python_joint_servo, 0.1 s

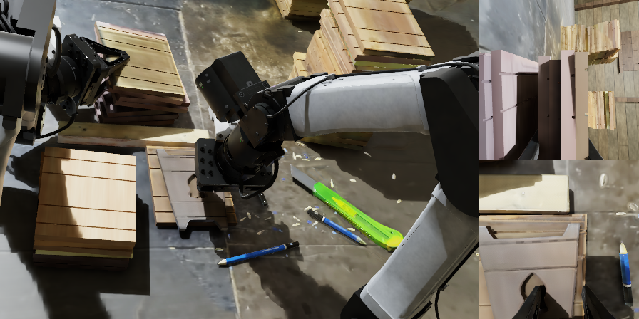R joints 26 93 47 -28 9 28, 291 -116 24, 31 -2 -95, -6 -100 1, 44. L joints -11 129 59 55 46 -73, 477 12 73, 51 -84 -18, 0 -21 98, 33. Camera -252 200 738, 59 -37 -72, -23 -93 28
right.servo_j([0.459, 1.617, 0.812, -0.490, 0.161, 0.490])
right.gripper.move(0.044)
left.servo_j([-0.197, 2.247, 1.023, 0.958, 0.806, -1.273])
left.gripper.move(0.033)

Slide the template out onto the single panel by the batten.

right.servo_j([0.420, 1.543, 0.858, -0.604, 0.127, 0.411])
left.servo_j([-0.229, 2.186, 1.052, 0.716, 0.699, -1.163])
left.gripper.move(0.056)
